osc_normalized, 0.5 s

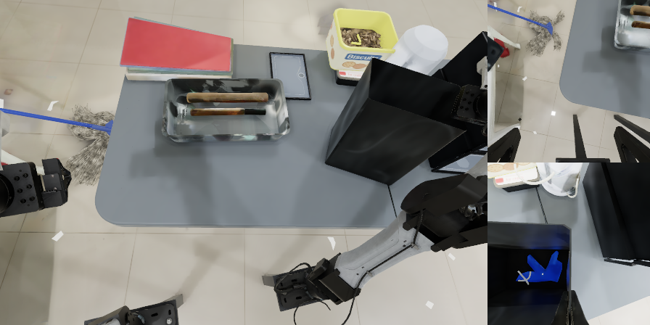R 304 -595 279, 40 -29 -87, -48 -87 7, 3. L 269 279 318, 49 2 -87, 0 -100 -3, 95. Camera 75 13 724, 38 -17 -91, -21 -97 9

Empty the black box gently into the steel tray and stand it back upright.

[-0.003, 0.000, 0.216, -0.134, -0.105, 0.002, 1.00, 0.000, 0.000, 0.000, 0.000, 0.000, 0.000, -1.00]
